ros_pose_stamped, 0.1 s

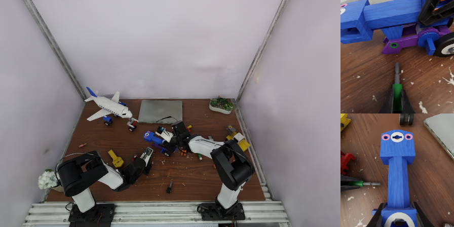R 333 -25 74, 33 63 -71, 89 -45 1, 36. L 267 62 14, 78 -35 -52, -49 -86 -14, 12. Camera -120 -53 896, 63 -1 -78, -1 -100 1
right_pose: {position: {x: 0.3333, y: -0.0250, z: 0.0737}, orientation: {x: -0.786, y: -0.484, z: -0.330, w: 0.195}}
right_gripper: {position: 0.0359}
left_pose: {position: {x: 0.2672, y: 0.0619, z: 0.0143}, orientation: {x: 0.834, y: -0.254, z: 0.486, w: 0.064}}
left_gripper: {position: 0.0121}

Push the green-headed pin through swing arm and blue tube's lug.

right_gripper: {position: 0.0213}
left_pose: {position: {x: 0.2816, y: 0.0539, z: 0.0340}, orientation: {x: 0.818, y: -0.240, z: 0.518, w: 0.074}}
left_gripper: {position: 0.0000}
